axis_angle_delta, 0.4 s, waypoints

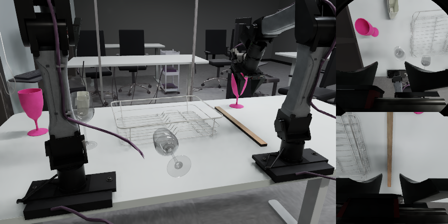R 305 -320 151, 40 2 -91, 2 -100 -2, 55. L 278 352 322, 50 0 -87, -3 -100 -1, 87. Camera -539 190 401, 92 -21 -34, -22 -98 0

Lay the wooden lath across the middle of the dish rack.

right position: 1.3 1.2 -8.1; rotation: -0.30 0.29 -0.91 2.1; gripper: 5.5
